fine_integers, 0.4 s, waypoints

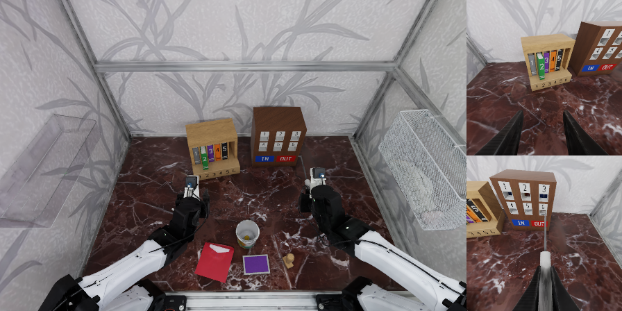R 321 -203 187, 90 -1 -44, 1 -100 5, 16. L 318 178 172, 94 -8 -35, -8 -100 0, 57. Camera -119 59 889, 64 0 -77, -1 -100 0
32056,-20320,18660,26357,600,16330,1553,31755,17785,17173,25391,-1072,17719,5664

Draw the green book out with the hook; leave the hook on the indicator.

33513,-19965,18400,26345,488,16323,32,31743,17796,17149,25384,-1068,17719,5692
